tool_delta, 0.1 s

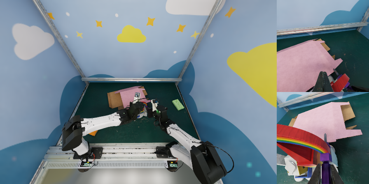R 96 681 364, -47 48 74, 88 34 34, 14. L 13 586 391, 22 34 91, 97 -4 -22, 0. Camera 800, 1 78 63, 100 -2 0

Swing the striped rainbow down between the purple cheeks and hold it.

R500500500500500500522 L474500502498491506500
